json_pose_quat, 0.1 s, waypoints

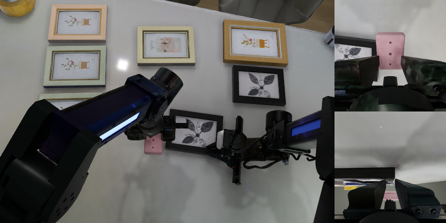R 354 -157 23, 8 83 -56, -99 11 1, 16. L 375 -6 73, -2 -8 -100, 1 100 -8, 35. Camera 153 -13 846, 35 -3 -94, 2 -100 4
{"right": {"position": [0.354, -0.157, 0.023], "rotation": [0.345, -0.587, 0.659, 0.318], "gripper": 0.016}, "left": {"position": [0.375, -0.006, 0.073], "rotation": [0.008, -0.005, -0.999, 0.042], "gripper": 0.035}}

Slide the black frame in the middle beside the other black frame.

{"right": {"position": [0.365, -0.223, 0.025], "rotation": [0.345, -0.590, 0.660, 0.312], "gripper": 0.000}, "left": {"position": [0.337, -0.027, 0.067], "rotation": [0.006, -0.011, -0.999, 0.043], "gripper": 0.024}}
